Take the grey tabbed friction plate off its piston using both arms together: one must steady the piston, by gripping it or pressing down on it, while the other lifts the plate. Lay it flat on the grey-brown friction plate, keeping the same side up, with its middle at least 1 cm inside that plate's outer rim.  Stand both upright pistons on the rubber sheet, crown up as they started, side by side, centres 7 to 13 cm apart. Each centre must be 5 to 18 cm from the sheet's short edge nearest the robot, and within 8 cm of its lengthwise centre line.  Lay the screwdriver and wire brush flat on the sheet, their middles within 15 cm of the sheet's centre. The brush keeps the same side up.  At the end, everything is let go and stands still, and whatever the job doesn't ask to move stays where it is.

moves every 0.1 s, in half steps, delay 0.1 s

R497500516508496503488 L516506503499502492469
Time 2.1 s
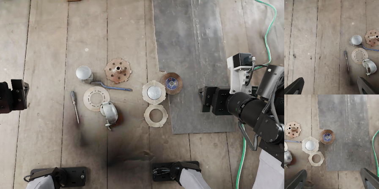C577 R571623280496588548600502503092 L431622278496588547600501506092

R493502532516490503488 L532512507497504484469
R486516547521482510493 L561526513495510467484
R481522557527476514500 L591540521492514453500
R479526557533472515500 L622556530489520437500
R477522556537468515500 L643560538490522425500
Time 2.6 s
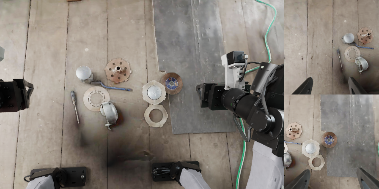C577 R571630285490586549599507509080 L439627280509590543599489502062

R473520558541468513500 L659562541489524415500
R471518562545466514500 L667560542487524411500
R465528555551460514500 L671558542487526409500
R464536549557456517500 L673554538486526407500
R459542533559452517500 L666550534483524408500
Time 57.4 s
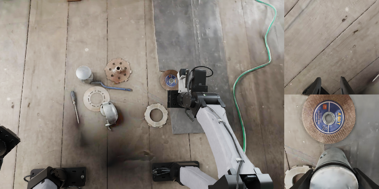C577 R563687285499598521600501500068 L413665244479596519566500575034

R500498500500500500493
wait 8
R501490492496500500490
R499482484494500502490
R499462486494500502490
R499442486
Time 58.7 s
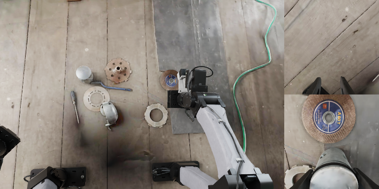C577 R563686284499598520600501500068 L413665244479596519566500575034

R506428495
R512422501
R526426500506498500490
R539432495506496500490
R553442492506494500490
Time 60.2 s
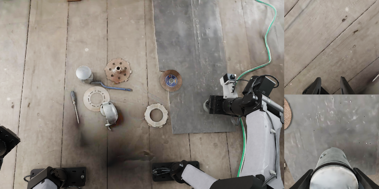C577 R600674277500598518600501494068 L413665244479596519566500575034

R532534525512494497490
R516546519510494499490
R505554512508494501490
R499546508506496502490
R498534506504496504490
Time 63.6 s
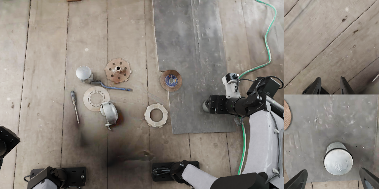C577 R600673280498598522600502499089 L413665244479596519566500575034

R368476515504496498500
R355486512504498496500
R350490518504498496500
R350492520504502496500
R355490528508504495500
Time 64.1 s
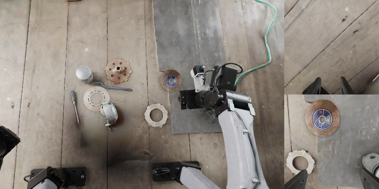C577 R565671285492597522599504515089 L413665244479596519566500575034

R353490534510504495500
R352492542510504495500
R351490550512504497500
R349486556514502497500
R347484556514502497500
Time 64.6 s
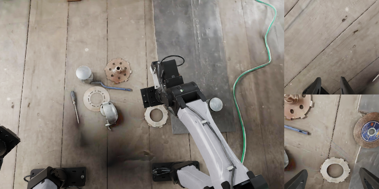C577 R534673287491598520597504525089 L413665244479596519566500575034

R347484554514500497500
R347488550512498497500
R350490544512498495500
R350490540510496495500
R363492533509496493500
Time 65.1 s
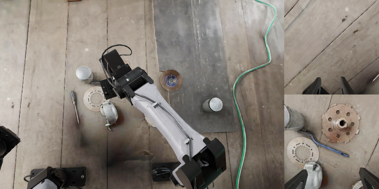C577 R495673297486596525593504537089 L413665244479596519566500575034

R375492528507496493500
R404490522505498492500
R426490518505500492500
R457488513506502495500
R473488512506504495500
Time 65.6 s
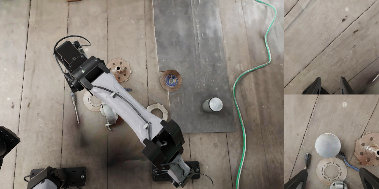C577 R472672302482595527590505543089 L413665244479596519566500575034

R492492505504506494500
R500496506505506492500
R506500502505506492500
R506500502505506492500
R504500502505506492500
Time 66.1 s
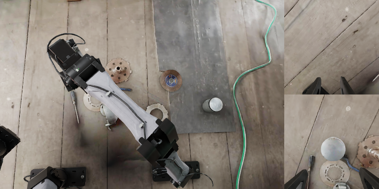C577 R469671303482595527590505543089 L413665244479596519566500575034

R504500502505506492500
R502500502502504494500
hold
R504500502
R504500502
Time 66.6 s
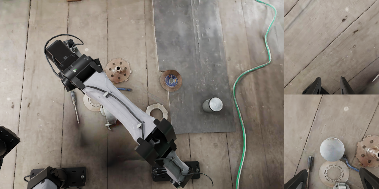C577 R470671303486595529591501541089 L413665244479596519566500575034

hold
R493510509502500502494
R484522519504500504494
R480546528504500506500
R475564538505500506500
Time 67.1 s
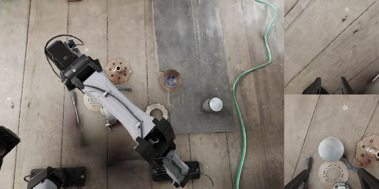C577 R470673303487595529591500541084 L413665244479596519566500575034

R475574538505500506500
R479584534504498504500
R490574527502498502500
R496562524500498502500
R500536520
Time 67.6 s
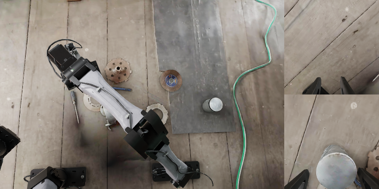C577 R466686307487595528591500541084 L413665244479596519566500575034

R499520518
R499512512
R499512510
R499512508
R499512508
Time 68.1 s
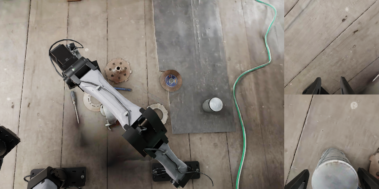C577 R466688308487595529592500540084 L413665244479596519566500575034

R500508506
R498502506
R496500502
R494500498
R494500496
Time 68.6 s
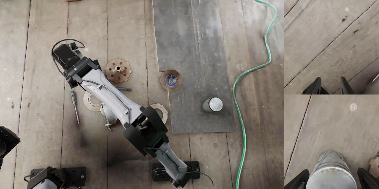C577 R467690310486595530591500541084 L413665244479596519566500575034

R496500496
hold
hold
hold
R500500498500502500493
R500500498500502500493
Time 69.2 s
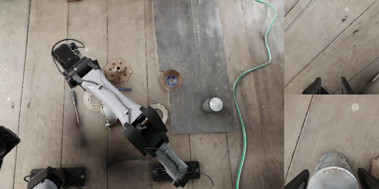C577 R466690310485595529591501542082 L413665244479596519566500575034

R500500498500500500486
R500498498500500500486
R500498498500500500486
R500496500500502500486
R500496500500502500486
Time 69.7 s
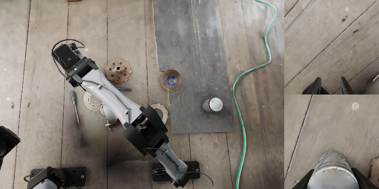C577 R467690309486595529591501542060 L413665244479596519566500575034

R500496500502502500486
R502496500502502500493
R502498502502502500493
R506494500498502498493
R510492497496500494490
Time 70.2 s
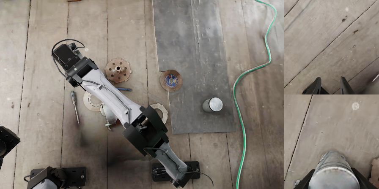C577 R467690309485595529591501542059 L413665244479596519566500575034

R510480501495500494490
R507468507495500494490
R501456514
R503452518498502496490
R509454515498504498490
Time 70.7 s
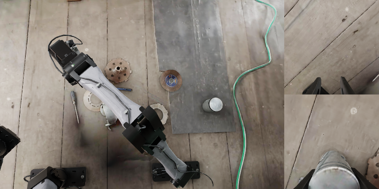C577 R465684311486595528591501542059 L413665244479596519566500575034

R515460511498504498490
R524462504498506498490
R524460504500508498490
R530452500502510500490
R536436501506512502490
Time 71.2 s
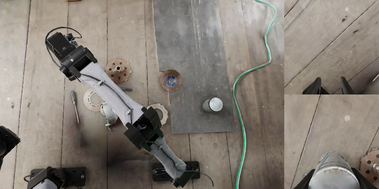C577 R466680312487595528592501540059 L413665244479596519566500575034

R548426498508512505490
R558406497511514507490
R566386501517518511490
R570378506523522516490
R590392499523528514490
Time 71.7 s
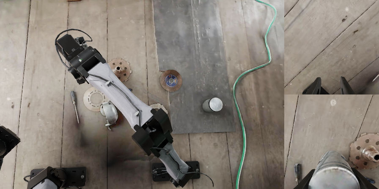C577 R478675307492597525595500532059 L413665244479596519566500575034

R607408493521532512490
R621426490519532510490
R625436488519532508490
R628446486518530505490
R626450484518528505490
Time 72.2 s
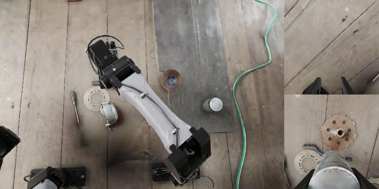C577 R501670300495596526599500515059 L413665244479596519566500575034

R624454484518526505490
R626458480518526503490
R626460480516526503490
R626462478516524501490
R626464478516522501490
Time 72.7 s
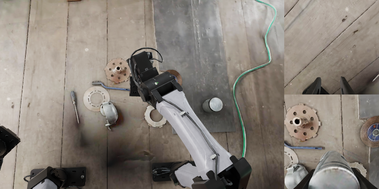C577 R527669292500596527600501496059 L413665244479596519566500575034

R627468474514520499490
R625470474514518499490
R622474476514518499490
R616484477514518501490
R608488481514518501490
